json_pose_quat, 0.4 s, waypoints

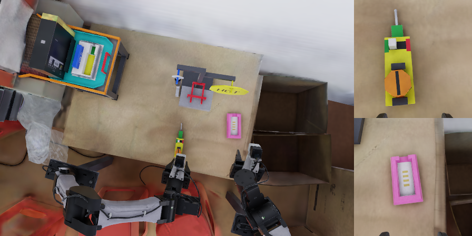R 282 -223 150, 69 9 -71, 14 -99 0, 40. L 178 -14 65, 68 0 -73, 6 -100 6, 46. Camera 290 26 1010, 6 2 -100, 28 -96 0
{"right": {"position": [0.282, -0.223, 0.150], "rotation": [0.024, -0.923, -0.063, -0.378], "gripper": 0.040}, "left": {"position": [0.178, -0.014, 0.065], "rotation": [0.014, 0.929, 0.040, 0.367], "gripper": 0.046}}

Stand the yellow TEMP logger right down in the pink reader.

{"left": {"position": [0.178, -0.007, 0.073], "rotation": [0.018, 0.930, 0.042, 0.365]}}
